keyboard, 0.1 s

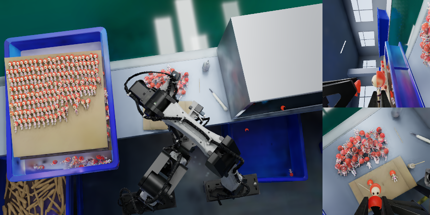R 20 1226 329, 21 88 43, 88 2 -47, 17. L 17 1263 312, -48 3 88, -1 100 -4, 5. Camera 1413, 0 97 23, 100 0 0

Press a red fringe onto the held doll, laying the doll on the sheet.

R> r1 x1 L> r1 s1 x5
